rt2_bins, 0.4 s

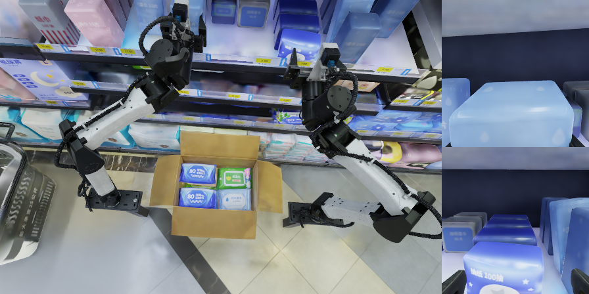R 338 -237 495, 98 0 18, 0 -100 1, 93. L 423 101 520, 97 -3 23, -2 -100 -6, 70. Camera -149 -21 966, 39 1 -92, 7 -100 2

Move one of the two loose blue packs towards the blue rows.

0 128 128 128 128 128 128 1 129 93 119 128 135 126 95
